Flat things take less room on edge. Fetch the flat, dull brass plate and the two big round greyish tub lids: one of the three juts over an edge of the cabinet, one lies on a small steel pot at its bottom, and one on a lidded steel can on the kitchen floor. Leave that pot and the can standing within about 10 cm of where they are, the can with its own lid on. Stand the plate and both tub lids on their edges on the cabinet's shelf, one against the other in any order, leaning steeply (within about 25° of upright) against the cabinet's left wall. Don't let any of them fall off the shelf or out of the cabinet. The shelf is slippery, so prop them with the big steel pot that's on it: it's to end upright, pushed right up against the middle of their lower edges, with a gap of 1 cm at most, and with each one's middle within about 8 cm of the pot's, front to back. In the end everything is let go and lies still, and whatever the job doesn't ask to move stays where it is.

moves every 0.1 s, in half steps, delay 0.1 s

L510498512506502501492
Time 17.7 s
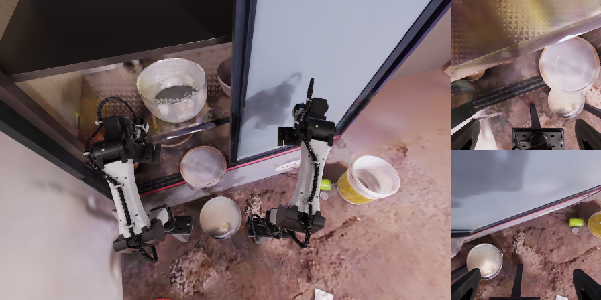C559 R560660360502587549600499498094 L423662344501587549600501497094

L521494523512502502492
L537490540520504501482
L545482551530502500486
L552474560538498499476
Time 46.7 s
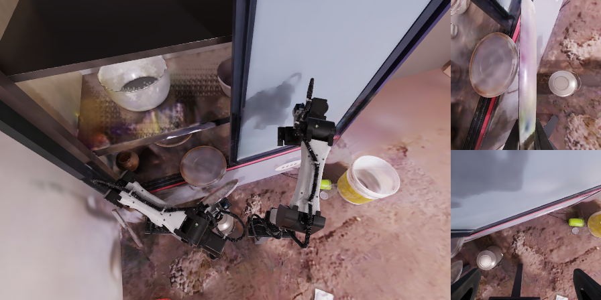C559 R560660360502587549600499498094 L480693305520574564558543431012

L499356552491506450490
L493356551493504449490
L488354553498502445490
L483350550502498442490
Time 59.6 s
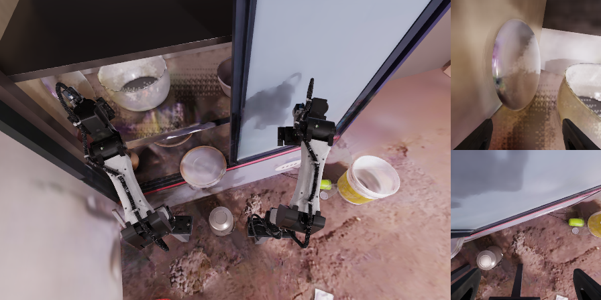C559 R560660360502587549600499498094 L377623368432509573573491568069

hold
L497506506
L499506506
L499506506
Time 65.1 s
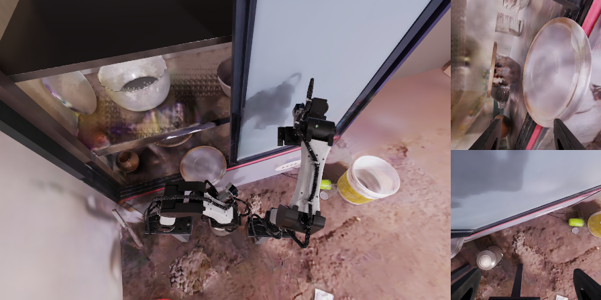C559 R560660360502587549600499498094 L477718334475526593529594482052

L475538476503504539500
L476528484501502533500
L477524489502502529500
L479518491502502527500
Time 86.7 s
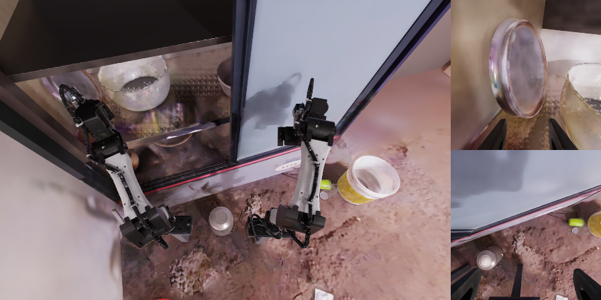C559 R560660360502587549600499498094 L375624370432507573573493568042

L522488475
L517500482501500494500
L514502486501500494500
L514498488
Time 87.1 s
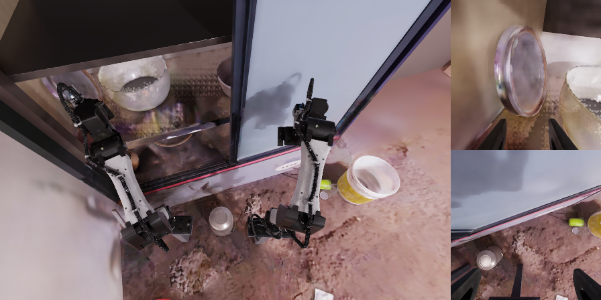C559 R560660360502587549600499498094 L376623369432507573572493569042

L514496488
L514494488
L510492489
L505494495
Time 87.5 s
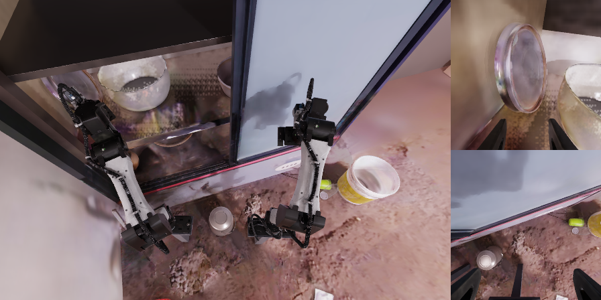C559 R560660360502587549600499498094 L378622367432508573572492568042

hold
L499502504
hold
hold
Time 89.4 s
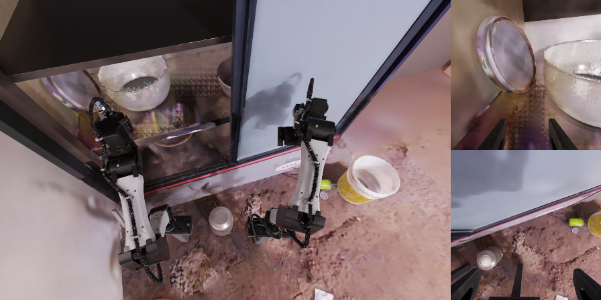C559 R560660360502587549600499498094 L395632363439508579579515560042

L547544468482504538500
L538540471485502532500
L538544471483504534500
L536548471482504538500
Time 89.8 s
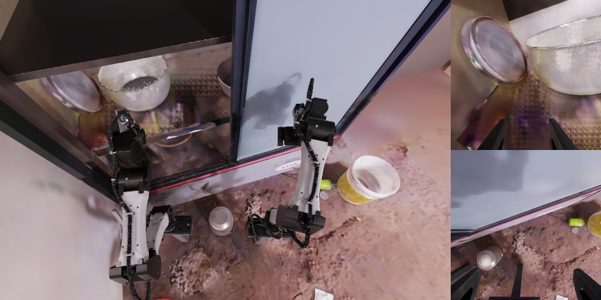C559 R560660360502587549600499498094 L403638359443506582579530553042

L530548476483502532500
L530552476483504534500
L532554474484504538500
L525554483483504532500
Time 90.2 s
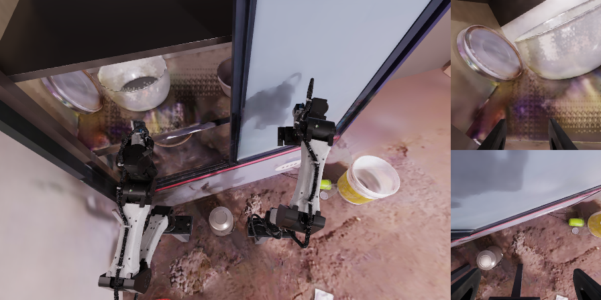C559 R560660360502587549600499498094 L411644355447503585577545546042

L526560488483504534500
L526562490483502536500
L523560491486502530500
L523564497483502532500
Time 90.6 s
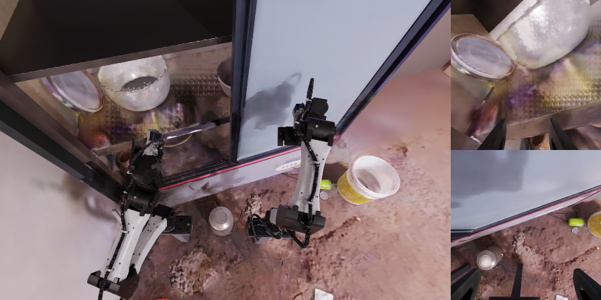C559 R560660360502587549600499498094 L417654353453503588571561535042

L520564501485500532500
L520564503486500528500
L527570510484504530500
L525570512486502530500
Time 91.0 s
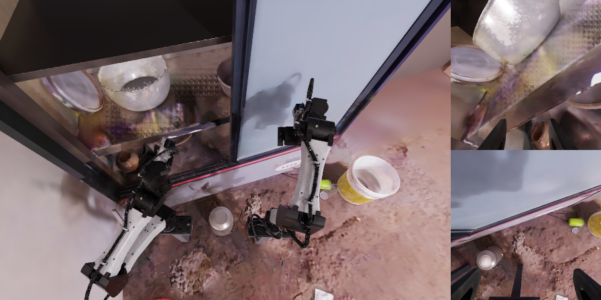C559 R560660360502587549600499498094 L423663354457505590562574526042

L525568512486502528500
L528572514486504530505
L530574518483504532505
L526570518484502528500
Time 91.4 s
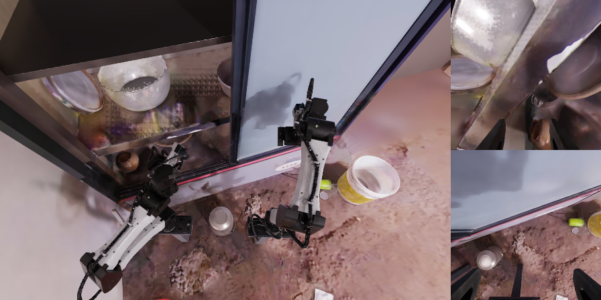C559 R560660360502587549600499498094 L427673356459507591551584517045

L527572524481504532500
L528570530481506534500
L521556523486504526500
L522556529484506528500
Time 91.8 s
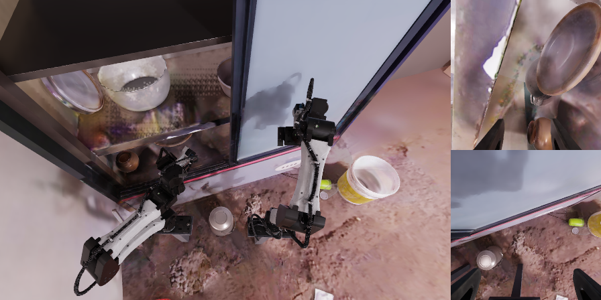C559 R560660360502587549600499498094 L432685360460511591537593504046

L525554536484510528500
L518544531489508523500
L518550531486510524500
L512542530489512521500
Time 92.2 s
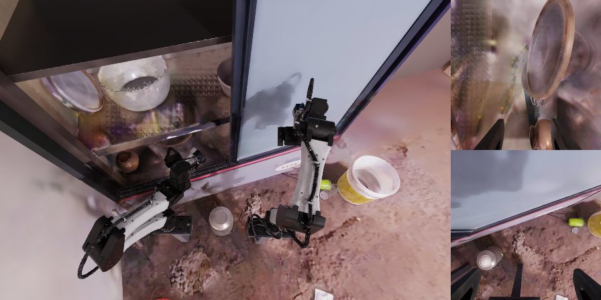C559 R560660360502587549600499498094 L436693365460516590522597493046

L512538532490512517500
L508540527490512515500
L507536521492512513500
L504528517497512510500
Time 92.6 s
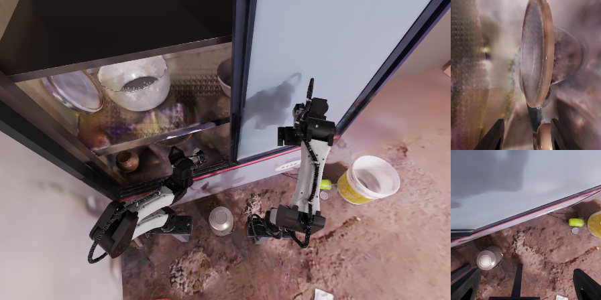C559 R560660360502587549600499498094 L437698370461518590512598485046

L502528512497510508500
L503524507497510506500
L501524506497508506500
L497524506497508504500
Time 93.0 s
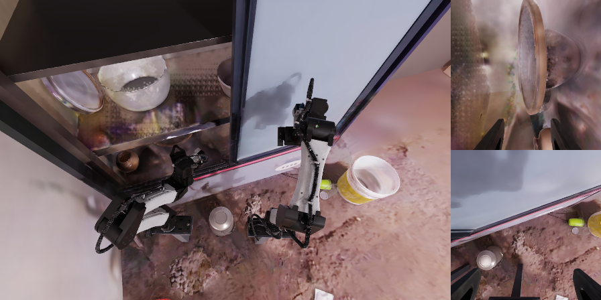C559 R560660360502587549600499498094 L437700372462518591508598483046

L493530505497508506500
L493528503497508504500
L498522500497508504500
L500514498500508502500
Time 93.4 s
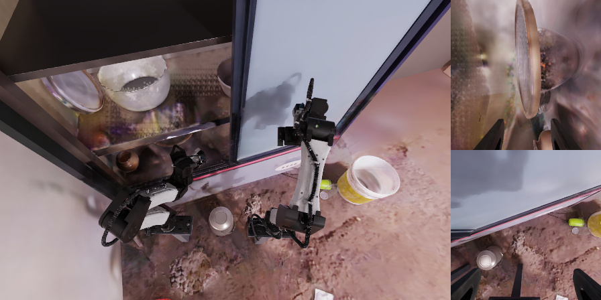C559 R560660360502587549600499498094 L436702374462519591506598482046

L501512496500506500500
L499516494
L497518493498506502500
L497518493496506501500
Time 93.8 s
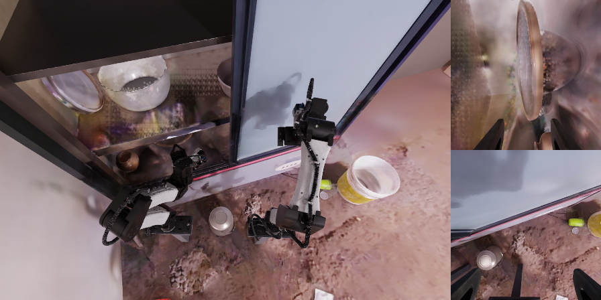C559 R560660360502587549600499498094 L437702374463518591506598483046

L499516494
L500506498
hold
hold
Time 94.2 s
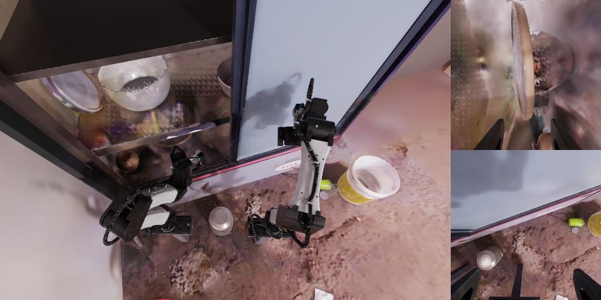C559 R560660360502587549600499498094 L436704374465520592505598481046

hold
hold
hold
L496498514
L494500527
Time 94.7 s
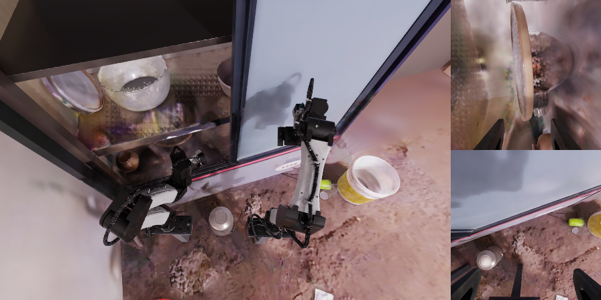C559 R560660360502587549600499498094 L436704374465520592505598481046

L494504544
L496500556
L499488566507502497500
L500480573511504495500
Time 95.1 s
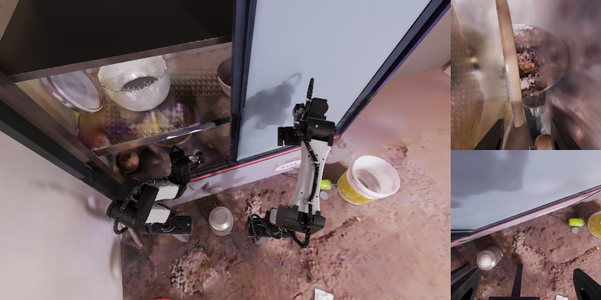C559 R560660360502587549600499498094 L433708379463523590504597477046

L501480567511504495500
L501484561510504497500
L506482545508504497500
L510482532508504497500
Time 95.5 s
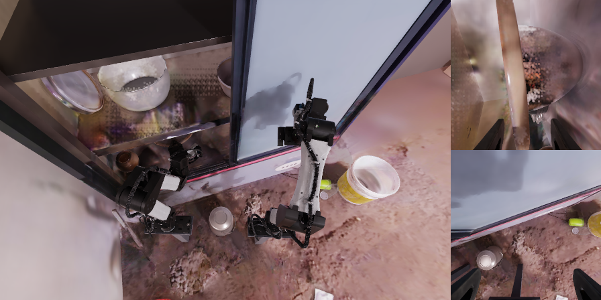C559 R560660360502587549600499498094 L431709386463522590505597478046

L511482522507504497500
L509484520506502499500
L507486519
L506486517506502499492
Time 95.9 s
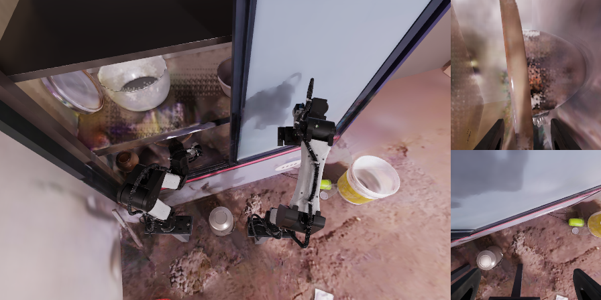C559 R560660360502587549600499498094 L431708387464521591505598479046

L506490515504502499492
L503494508502500498494
L501498504
hold
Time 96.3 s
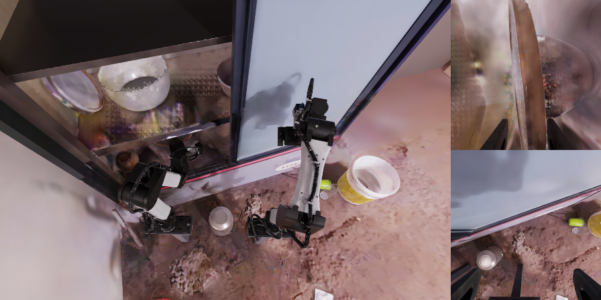C559 R560660360502587549600499498094 L432706389465519592505598482038

L500504498
L498504498498500500462
L500504498498500500462
L500504498498500500485
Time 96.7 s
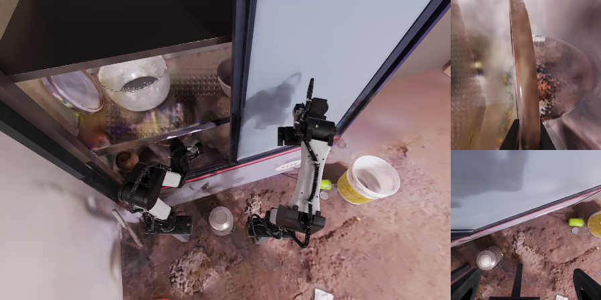C559 R560660360502587549600499498094 L432706389465519592506598482014

L498506498498500500488
L498508498498500502488
L498506498498500500488
L501492494500500502490
L501476492502500502490
L501460490506500503490
L502444488507500505490
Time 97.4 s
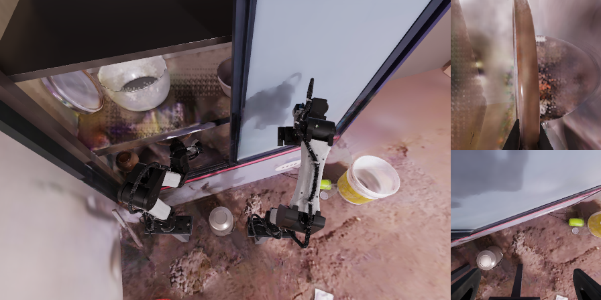C559 R560660360502587549600499498094 L432705389465519592506598482012

L501452490509498505490
L503464494508498503490
L502478498
L500478498
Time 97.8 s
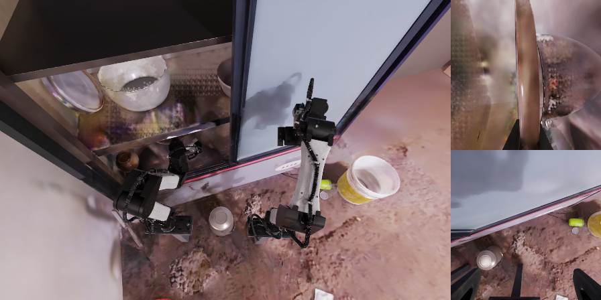C559 R560660360502587549600499498094 L432701388466517592505599484012

L500476498506498503490
L500476498506498503490
L498476498506498501490
L498480500506498501490
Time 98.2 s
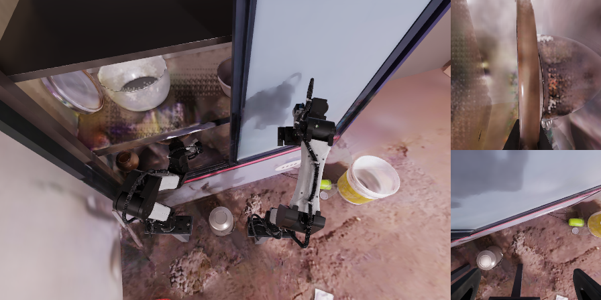C559 R560660360502587549600499498094 L433701388466516593504599484012

L498488500
L500494502
L500496500
hold
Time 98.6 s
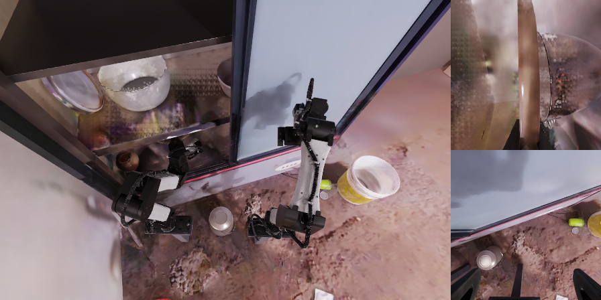C559 R560660360502587549600499498094 L432699387465515592503599485012

hold
hold
hold
hold
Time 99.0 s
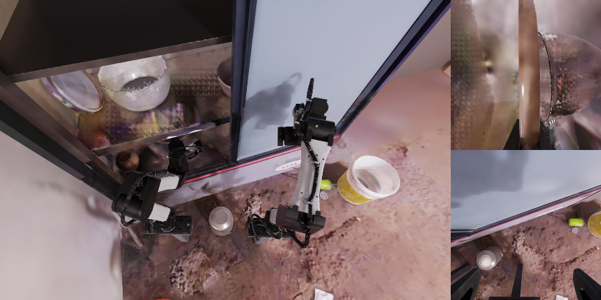C559 R560660360502587549600499498094 L432699388465515592503599485011

hold
hold
hold
L506490485
L512484469504502501490
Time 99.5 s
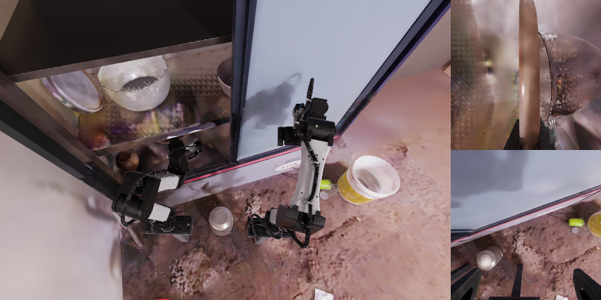C559 R560660360502587549600499498094 L433699387465514593503599486011

L515482450504504501490
L513498437497504504490
L508518426489504507490
L509526423485506508490
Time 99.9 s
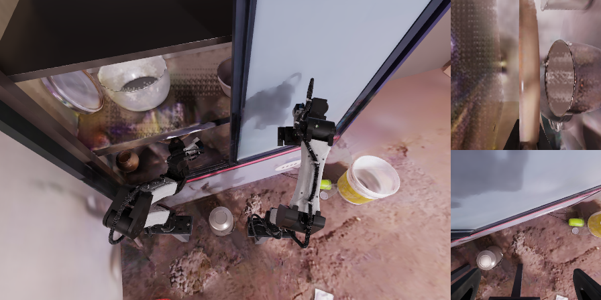C559 R560660360502587549600499498094 L437688380470505595506600497011

L507534424480508509490
L502542428477508509490
L497550435472508510490
L495558439468508512490
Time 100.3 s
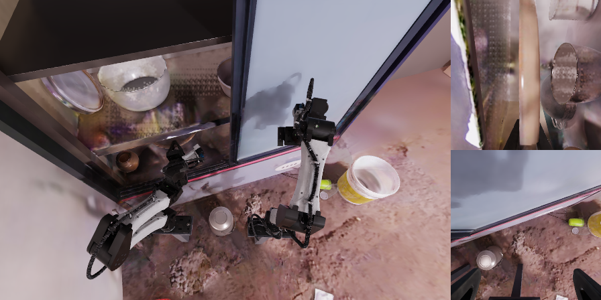C559 R560660360502587549600499498094 L439683370475502597508600500011

L488562442462510511490
L486564445460510510490
L482556443458512508490
L484538443459514504490
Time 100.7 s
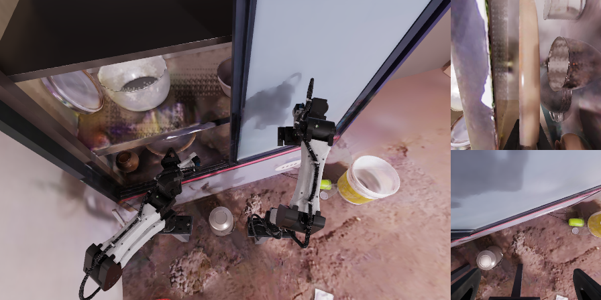C559 R560660360502587549600499498094 L436682359478508597507600494011

L483526435460518498490
L482526429456520498490
L481530421452518493490
L486532417449518491490
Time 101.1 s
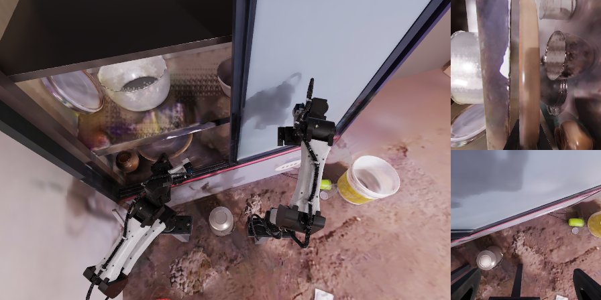C559 R560660360502587549600499498094 L431676349484516597511598486011

L496540431453516491490
L496538427456512486490
L501534421456512482490
L498520413461508476490
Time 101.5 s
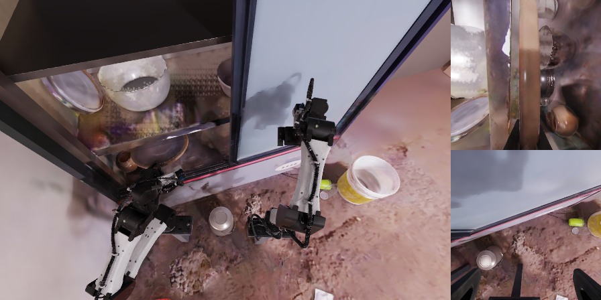C559 R560660360502587549600499498094 L428674339488528595515595474011

L499512407467504473490
L503514408467502473490
L513514407470504471490
L520520432473508476490
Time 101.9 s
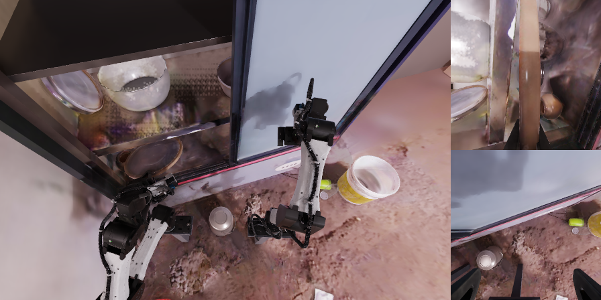C559 R560660360502587549600499498094 L425668326490535593526591468011

L523518435477506475490
L522514430480500473490
L522498418486496468490
L521502438488498474490
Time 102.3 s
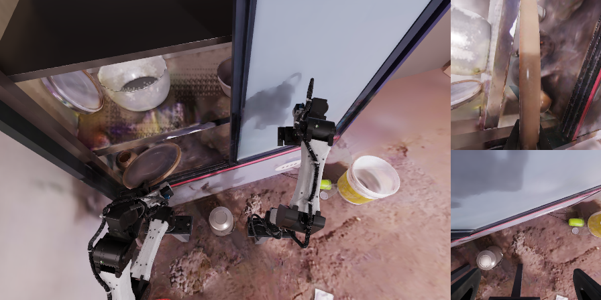C559 R560660360502587549600499498094 L426663313492537592538587468011

L527494437492496469490
L532480432497492463490
L534454434508484459490
L533442450510482457490
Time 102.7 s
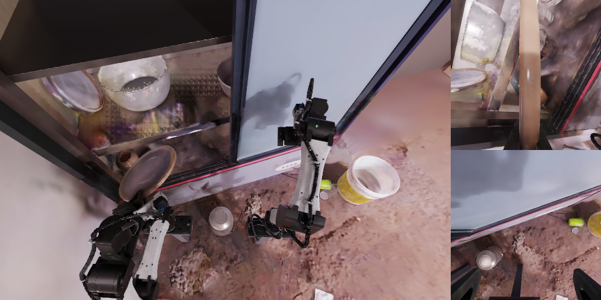C559 R560660360502587549600499498094 L427656303490531595549584477011

L530444486508482459490
L525440512506482458490
L514436542508480459490
L506426559512478459490
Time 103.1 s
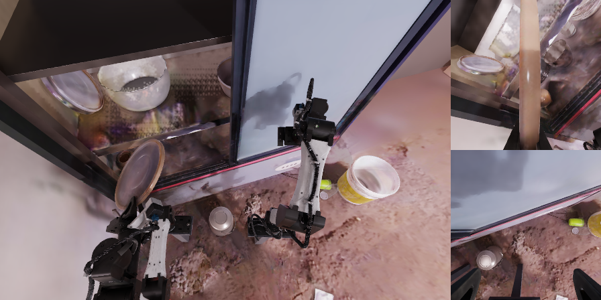C559 R560660360502587549600499498094 L429644295481520596563577497011

L492416584518476458490
L482408600524476459490
L473416607523480463490
L467426606523484467490
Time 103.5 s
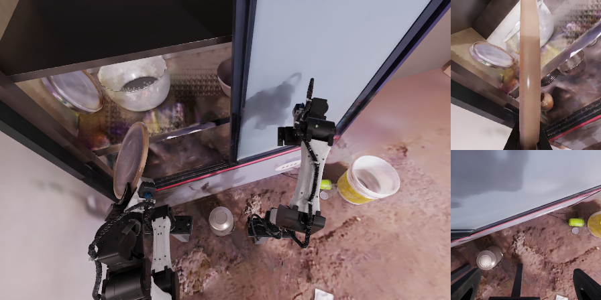C559 R560660360502587549600499498094 L427633304467516593574565515011

L465438604521486469490
L474460583514492476490
L468470584512492475490
L463476590512494475490
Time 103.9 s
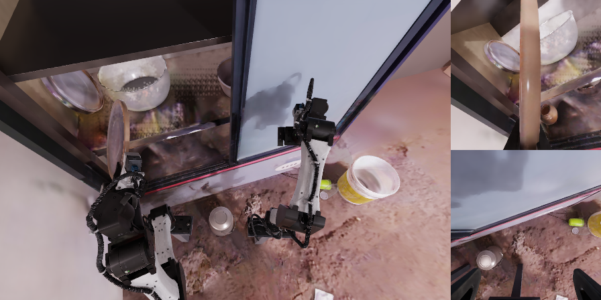C559 R560660360502587549600499498094 L422623314458511590578555530011

L453476600512494473490
L459486589507496477490
L455490589507498477490
L449492586510494475490
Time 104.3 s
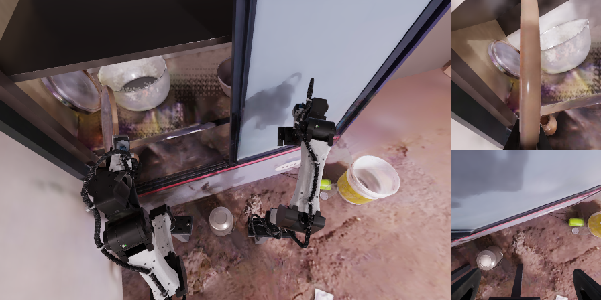C559 R560660360502587549600499498094 L416619325454510589581545537011

L438490592512490473490
L443498577507488479490
L436504578507490477490
L453506588511508477490
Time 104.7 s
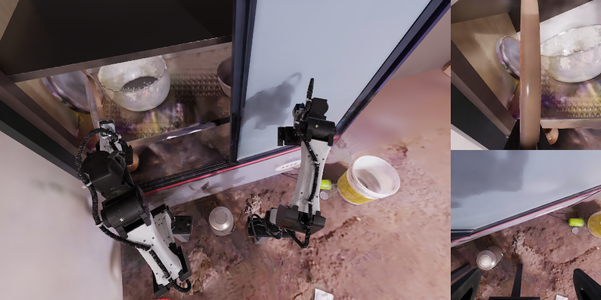C559 R560660360502587549600499498094 L408616331445510583579537548011

L453504600514512476490
L458508583509508479490
L448512579509506477490
L443514577511504477490
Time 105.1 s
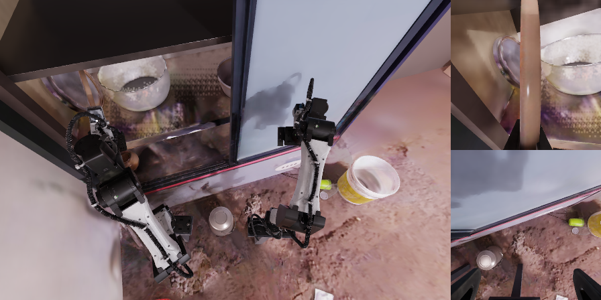C559 R560660360502587549600499498094 L401616342447510584583528549011

L436514584514504476490
L449518574509506479490
L449520578509508477490
L449518578513508478490
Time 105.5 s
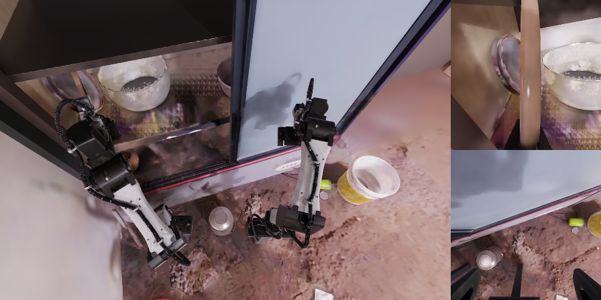C559 R560660360502587549600499498094 L393616351447511584584519551011

L439516584516508476490
L452518570511508479490
L451520572511510479490
L451520576513512480490
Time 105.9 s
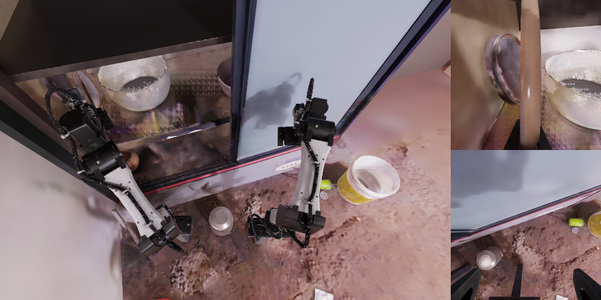C559 R560660360502587549600499498094 L385618361448512585585509551011

L448510581517514480490
L458510567515512482490
L458512569515514482490
L460506569517516482490
